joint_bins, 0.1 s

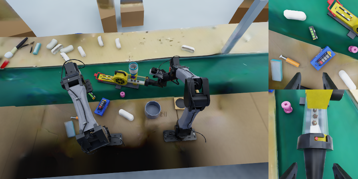R joints 0 101 63 -34 -44 -69, 363 -105 84, 22 70 -67, 96 -26 5, 60. L joints 20 69 78 -77 1 1, 235 317 231, 35 12 -93, 33 -94 0, 36. Camera -193 49 982, 48 -1 -88, -6 -100 -2

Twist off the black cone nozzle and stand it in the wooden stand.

129 130 128 129 128 128 166 128 128 128 128 128 128 101
